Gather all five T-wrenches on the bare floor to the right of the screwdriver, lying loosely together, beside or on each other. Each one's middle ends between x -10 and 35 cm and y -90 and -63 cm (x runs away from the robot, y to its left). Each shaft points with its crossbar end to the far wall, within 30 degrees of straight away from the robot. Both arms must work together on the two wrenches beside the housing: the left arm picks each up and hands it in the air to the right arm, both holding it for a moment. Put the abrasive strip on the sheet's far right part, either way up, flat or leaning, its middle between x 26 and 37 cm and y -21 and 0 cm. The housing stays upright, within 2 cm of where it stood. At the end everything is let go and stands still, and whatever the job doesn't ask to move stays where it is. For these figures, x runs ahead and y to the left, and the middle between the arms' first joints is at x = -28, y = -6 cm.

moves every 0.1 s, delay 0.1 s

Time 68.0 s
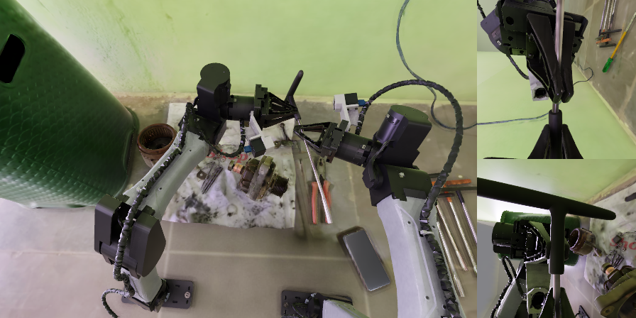C570 R529612308414521547528596508005 L531611318600503492497600496013

L500500500500500500527
L500500500500500500527
L500500500499500500522
R500494500
R500492500503501499496
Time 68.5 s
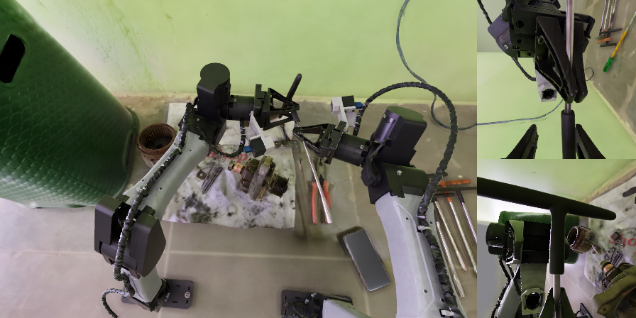C570 R529615309414522546527596504005 L531611318600503492497600497039

R500492500503501499496
R508490496503501499496
R516488491503501499496
R534488487504502497496
R552487485506503495496
